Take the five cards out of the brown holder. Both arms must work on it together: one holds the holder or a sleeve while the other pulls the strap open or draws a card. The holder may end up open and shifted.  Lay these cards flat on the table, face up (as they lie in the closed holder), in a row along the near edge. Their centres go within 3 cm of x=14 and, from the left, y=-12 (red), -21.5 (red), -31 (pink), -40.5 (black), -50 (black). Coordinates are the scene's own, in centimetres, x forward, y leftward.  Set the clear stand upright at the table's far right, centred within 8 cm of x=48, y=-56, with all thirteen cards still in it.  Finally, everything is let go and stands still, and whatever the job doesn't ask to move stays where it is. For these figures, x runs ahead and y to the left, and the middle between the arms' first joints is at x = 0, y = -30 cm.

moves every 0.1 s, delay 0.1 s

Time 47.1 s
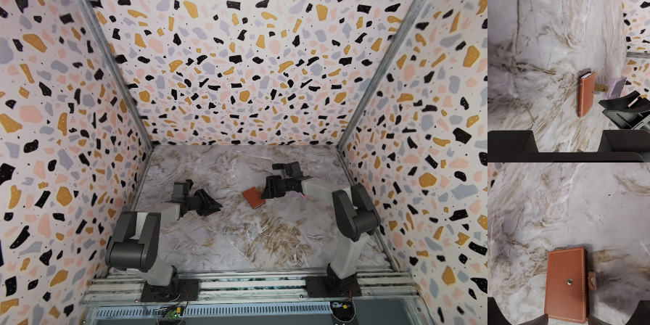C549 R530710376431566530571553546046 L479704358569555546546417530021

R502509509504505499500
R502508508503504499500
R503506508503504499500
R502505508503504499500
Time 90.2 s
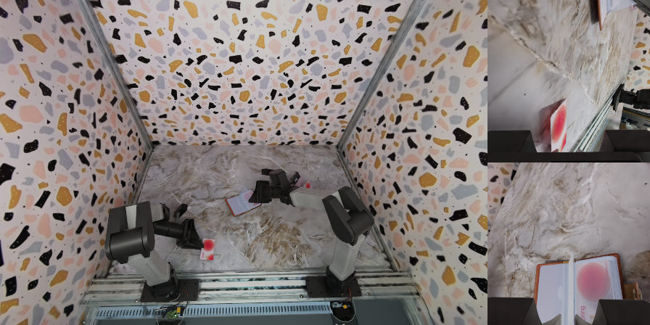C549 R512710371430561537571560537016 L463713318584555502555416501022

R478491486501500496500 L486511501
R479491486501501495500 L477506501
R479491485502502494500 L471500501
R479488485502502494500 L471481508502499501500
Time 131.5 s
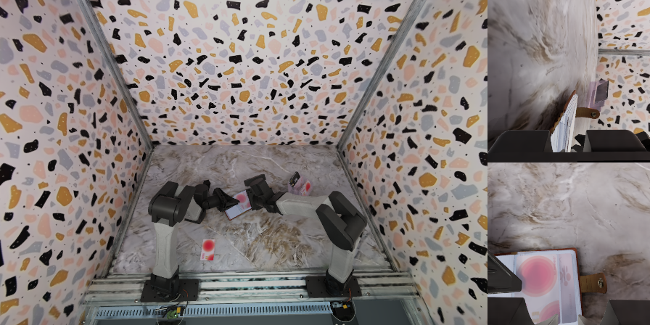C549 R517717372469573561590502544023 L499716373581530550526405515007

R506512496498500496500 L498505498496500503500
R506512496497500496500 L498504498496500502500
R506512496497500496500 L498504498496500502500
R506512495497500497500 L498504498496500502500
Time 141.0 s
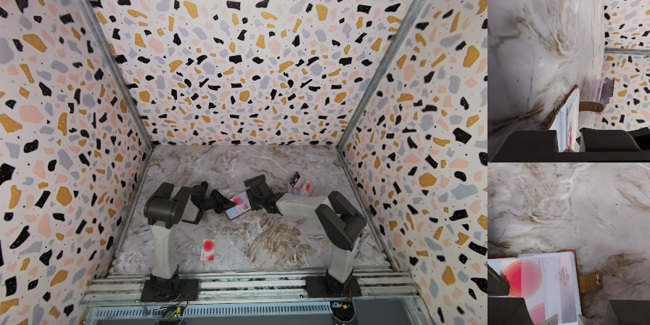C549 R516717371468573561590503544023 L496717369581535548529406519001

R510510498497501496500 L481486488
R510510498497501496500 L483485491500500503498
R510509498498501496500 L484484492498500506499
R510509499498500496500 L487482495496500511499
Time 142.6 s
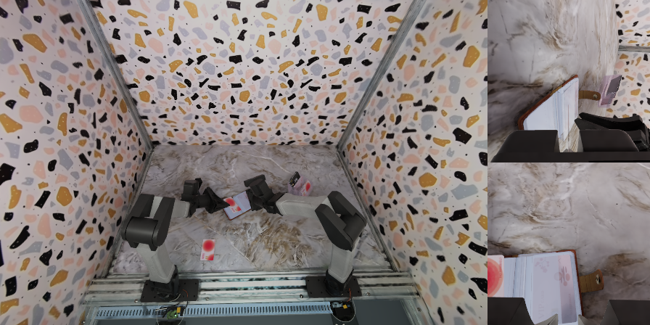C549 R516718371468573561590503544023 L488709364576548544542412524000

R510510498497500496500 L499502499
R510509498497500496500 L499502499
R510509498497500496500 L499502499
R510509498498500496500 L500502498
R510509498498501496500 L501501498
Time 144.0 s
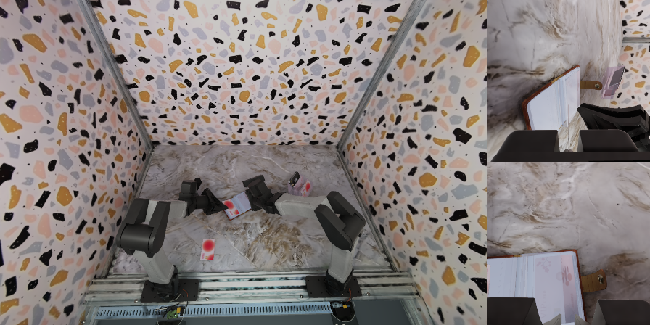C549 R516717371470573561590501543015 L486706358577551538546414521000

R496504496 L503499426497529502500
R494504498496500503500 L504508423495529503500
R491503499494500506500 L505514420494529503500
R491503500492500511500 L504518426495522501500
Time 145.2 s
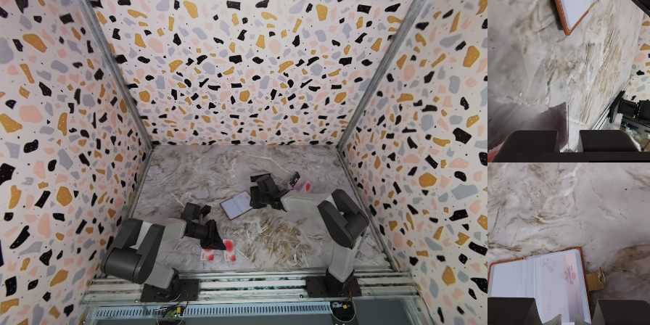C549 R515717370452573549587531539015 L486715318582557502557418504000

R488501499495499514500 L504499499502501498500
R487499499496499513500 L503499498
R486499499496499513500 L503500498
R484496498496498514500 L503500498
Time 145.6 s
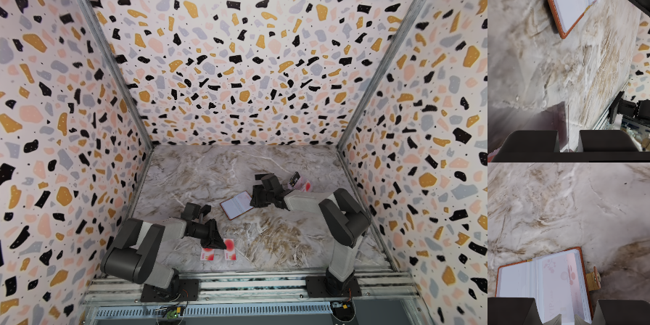C549 R515717371447571547585539536015 L487715318582557503557418502000

R483494497496498515500 L502500498
R482491497496497516500
R480489496495496516500
R479486495496496517500
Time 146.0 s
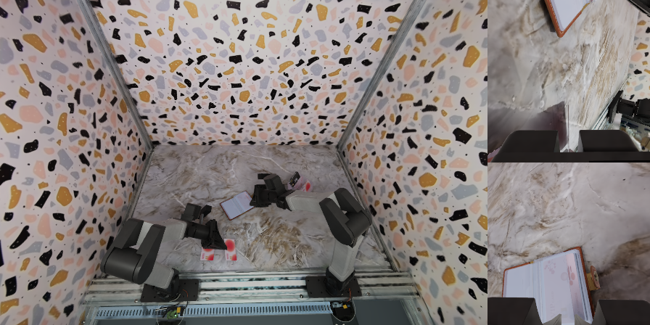C549 R514717370441568544581548533015 L487715318583556503556417502000

R480484496496497516500
R481481498498497513500
R478479497499497511500
R480479498501496510500
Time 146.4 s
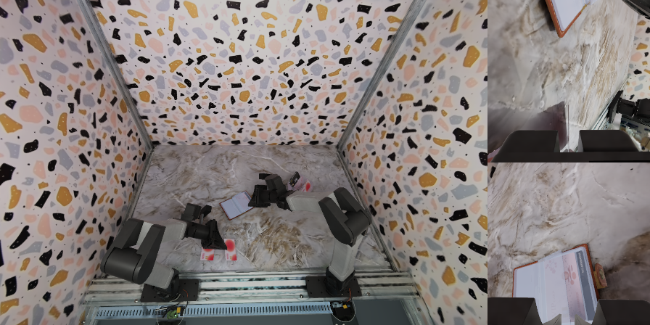C549 R512716369438566542578555530015 L487715318583556503556417502000

R481479499502496509500
R482480500503496508500
R483480501503496508500
R483480501504496508500
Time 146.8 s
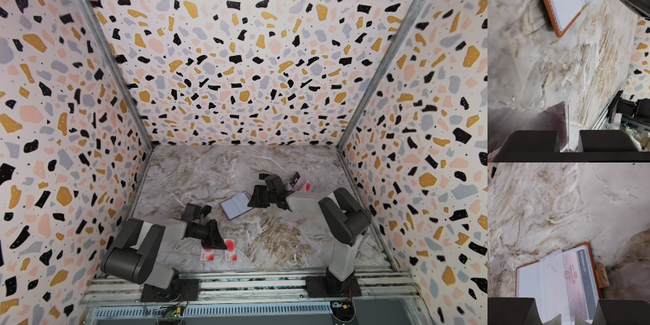C549 R512716368437566541578556529015 L487715318583556503556417502000

R483480501504496507500
R485481503504497507500
R490481508505499506500
R495482514506501505500
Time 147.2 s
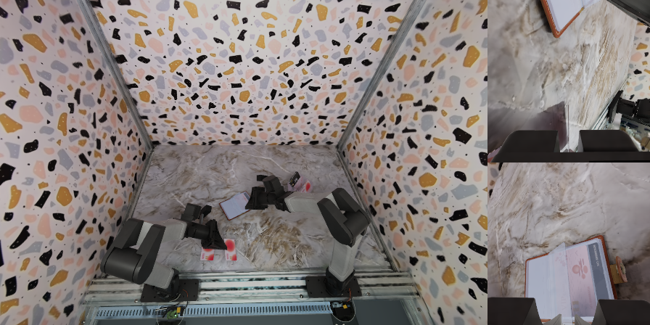C549 R508716364433565535574560531015 L487715318583556503556417502000

R498483517507502504500
R498484517507502503500
R497484516507502503500
R497484515507502503500
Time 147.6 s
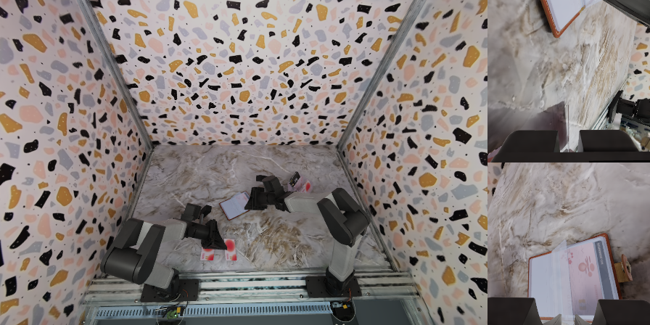C549 R508715364432565535574560531015 L487715318583556503556417502000

R497486513506502503500
R499489511505502502500
R501492507503502501500
R501494505
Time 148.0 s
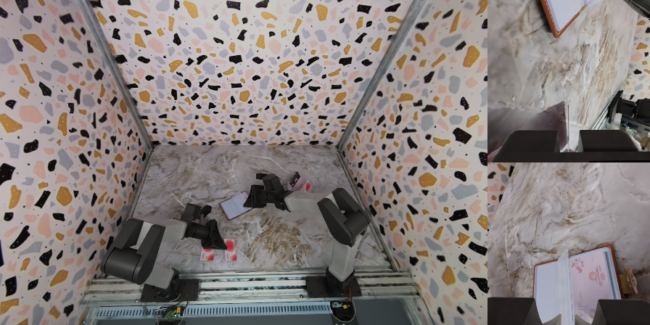C549 R506713366431562538572561533015 L487715318583556503556417502000

R501496502
R501496501
R501497500
R501498500
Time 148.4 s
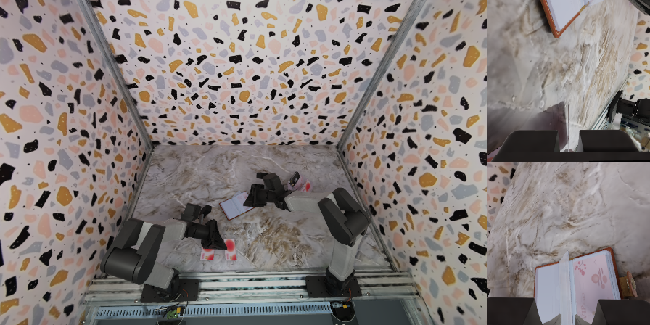C549 R506712367430561538572561534015 L487715318583556503556417502000

hold
R501502499
R501502499
R501502499
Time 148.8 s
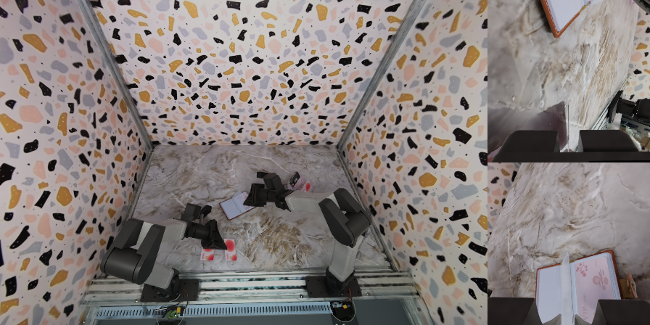C549 R506711368431560539572561534015 L487715318583556503556417502000

R501502499
R501502499
R501502499
R501502499
R501502499
R501502499
R501502499
R500502498
R500502498
R500501499
R500502499
R500502499
R500502498
R500502499
R500501499
R500501499
R500501499
hold
hold
hold
R500502499
R501501499
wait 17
R495498498 L500500500500500500522
R491496496 L500501500500500500522
R486493493501500499500 L498503500500500500518
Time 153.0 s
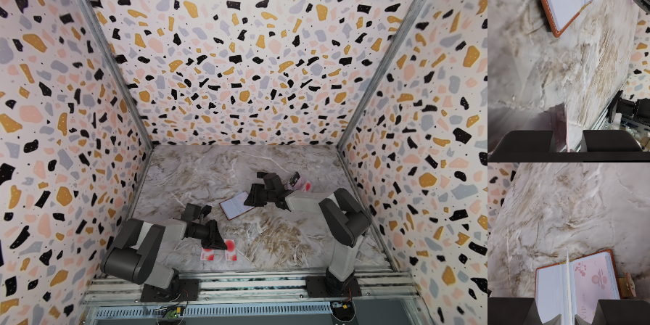C549 R507711367431561539572561533015 L487715318583556503556417502013

R482490492502500498500 L497506500
R476487489503500497500 L491506500
R474483490504500497500 L485506499
R474481492505501496500 L476504499
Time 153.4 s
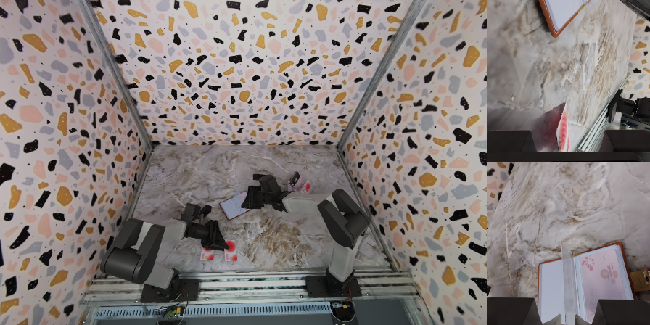C549 R502712363433564538574558534015 L486715318583555503555416501022

R475481492505502496500 L470501497
R475480492505502495500 L469485502499496500500
R476480491505502495500 L471469508500493500500
R481477494504502495500 L476457526501488499500
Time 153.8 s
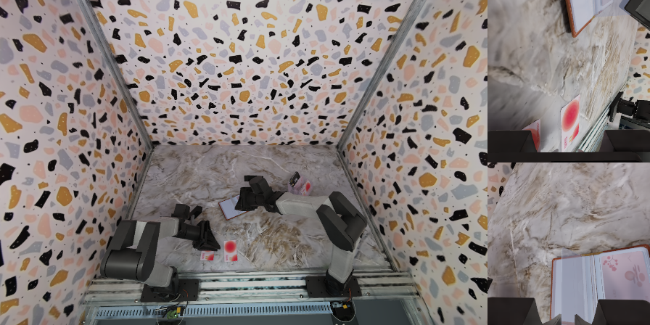C549 R495708360436566540577552537015 L477712318583556507555417507022

R486475496504502495500 L481453542502484499500
R502474504503503496500 L492464558500482500500
R514473509502503497500 L501475566498479500500
R530476518506500491500 L510486574497477500500
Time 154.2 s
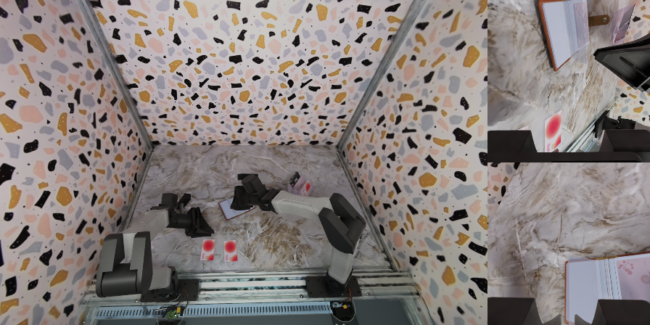C549 R492703359439568541579548538015 L473701330582554521553416511022

R541479526510496484500 L515495583498475501500
R549488532514494479500 L519500584500475502500
R553496531515492475500 L522500583503476503500
R549507526513492478500 L524499574505481503500
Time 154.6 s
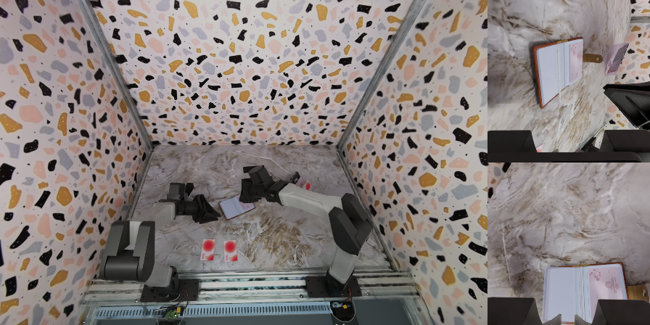C549 R506699368449572547585532542015 L481700349577556532549417527022

R544511523510493482500 L524499565505486502500
R532516519508494488500 L523502554505489502500
R524523513505496492500 L522505546505491502500
R514527506503496495500 L518511537504492502500
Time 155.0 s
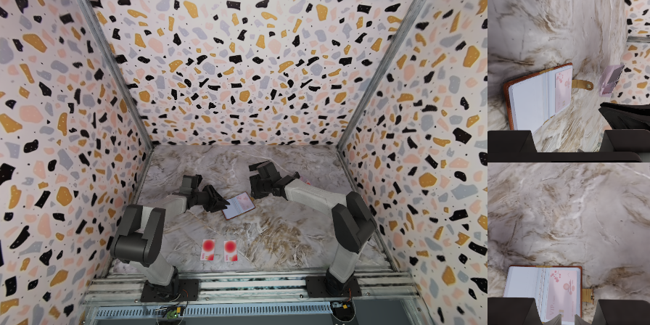C549 R516702373456575549586519547015 L489700360574556537548417529022

R505524506504497498500 L514516533504493502500
R498521508505497500500 L504520528504493501500
R496522509504498501500 L498521523505494501500
R496524509503498501500 L494518519506494501500
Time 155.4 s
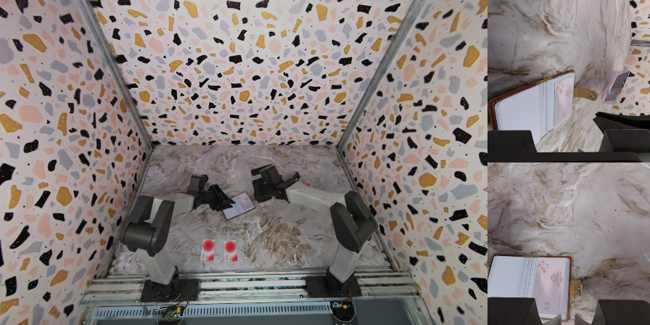C549 R520707373458577549586516549015 L493705364573557538548418531022

R496526508503499500500 L491518514505495502500
R497526507 L490519510503495502500
R497525506 L490520509502496502500
R496522506 L490517509501496502500
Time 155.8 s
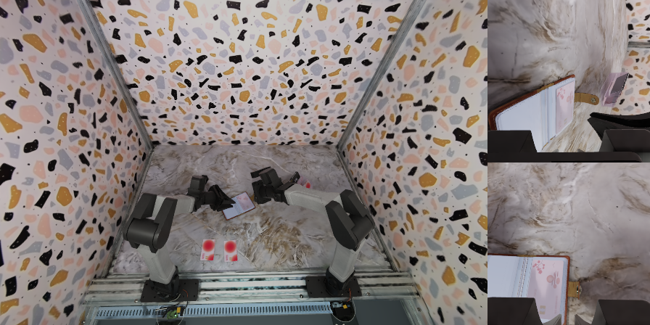C549 R520712373458576549586516549015 L493708365574555540547416528022

R497520506 L492514509501496502500
R497518506 L493511508502496502500
R497517505 L494511508502497502500
R498515505 L493511507501497502500
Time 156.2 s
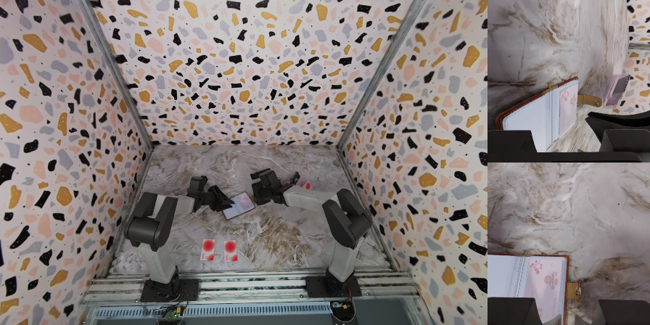C549 R519714374457576550586516549015 L493709365573555540547416528022

R498515504 L494511508501497502500
R498514504 L494510507501497502500
R499514503 L496507505501497502500
R499514503 L497503503
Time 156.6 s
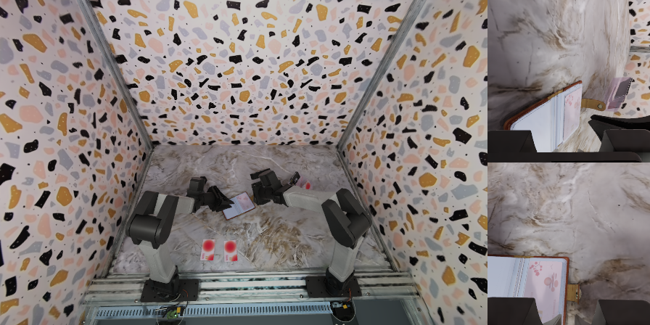C549 R519714374457575550586516549015 L491711366572555542547416529022

R499515503 L499501502
R499512502
R500507502
R499500502
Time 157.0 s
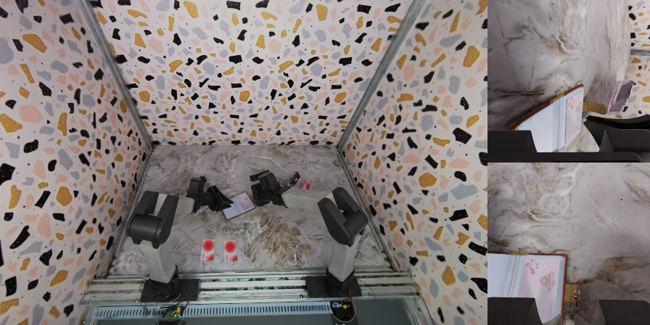C549 R519718374458576549585515550015 L491711367571555544547417529022

R498497503
R499498502
hold
hold
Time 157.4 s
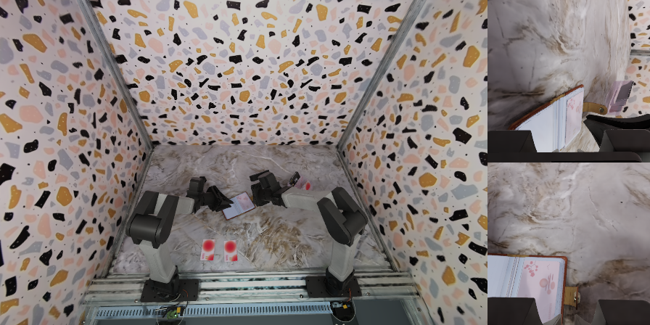C549 R519718375457575551585515550015 L491711367571555544547417529022

hold
R498499498499500500508
R496499496499500500508
R496499495499500500505
R496500495
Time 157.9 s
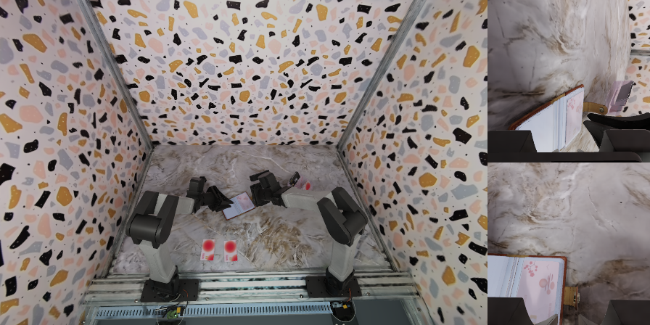C549 R519718375458575551585514550024 L491711367571555544547417529022

R496500495
R495500495
R496500495
R496500495
R496500495
R496500495
R497500496
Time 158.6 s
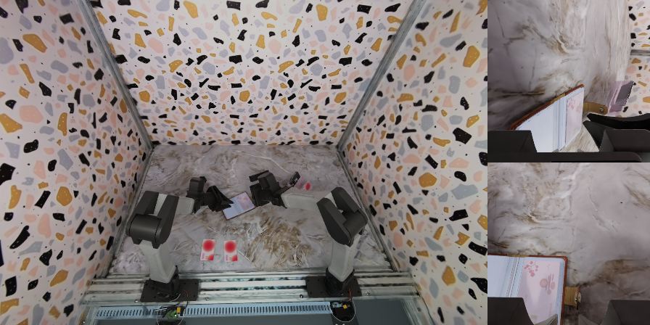C549 R518718375458575551585514551024 L491711367571555544547417529022

R499500497
hold
hold
hold
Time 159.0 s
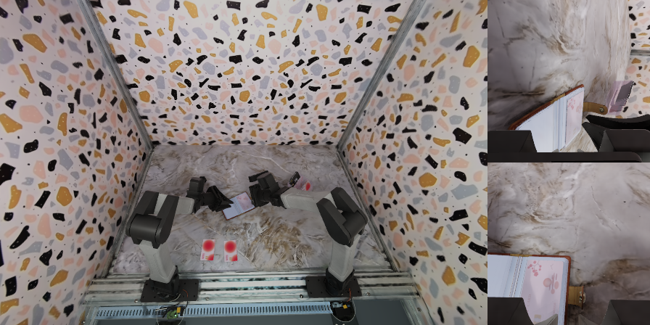C549 R518718374457575551585514550024 L491711367571555544547417529022

R500503499
R500506499
R500508497
R500509496
R499510493501500498500
R497509492503500496500
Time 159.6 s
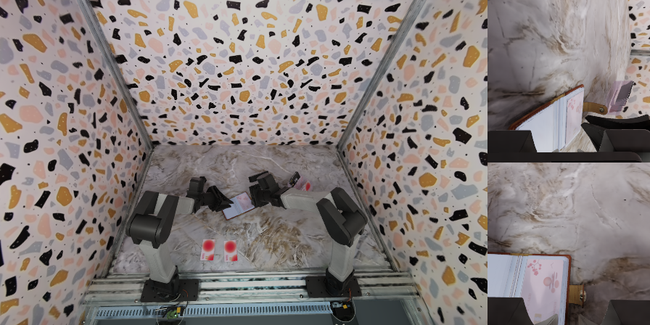C549 R518719374458575551586515550024 L491711367571555544547417529022

R495509491504499493500
R493509490504499491500
R496509491502499493500
R498510493502499492500
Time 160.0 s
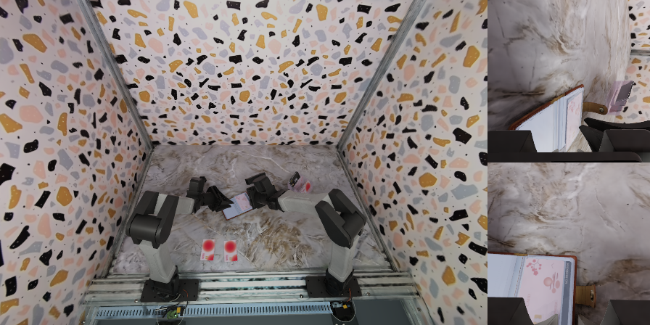C549 R515718372461574555586508550024 L491711367571555544547417529022

R499510494501499492500
R499510494500499492500
R498510495499499494500
R499510496498499495500
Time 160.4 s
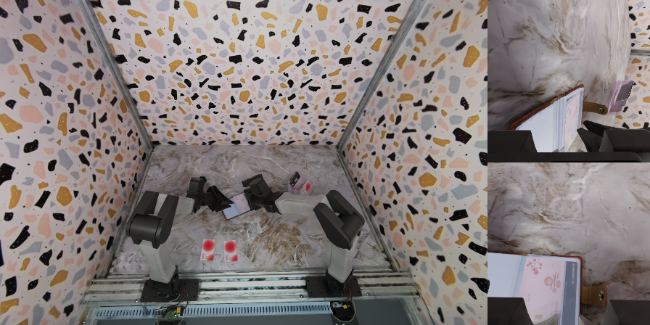C549 R513718371464573558586503550024 L491711367571555544547417529022

R501510497497499495500
R503510498497500495500
R503510498497500496500
R503510498498500496500
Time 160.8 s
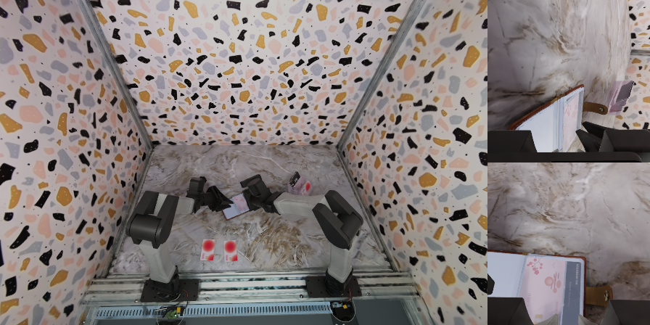C549 R513718371464573558586503551024 L491711367571555544547417529022

R503510498498499496500
R503510498498499496500
R503509498498500497500
R503509498498500497500
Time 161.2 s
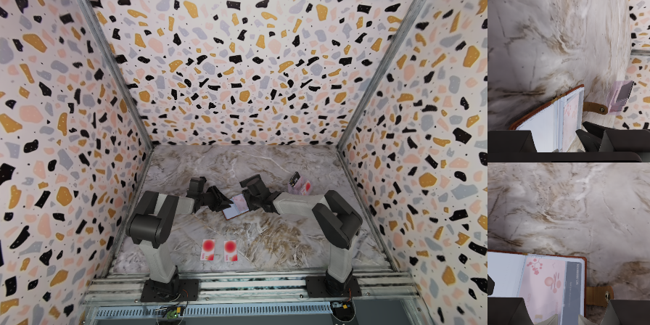C549 R513718371465574557586502551024 L491712367571555543547417529022

R504509498498500497500
R504510498498499497500
R504509498498499497500
R503509498498499497500
R504509498498500497500
R504509498
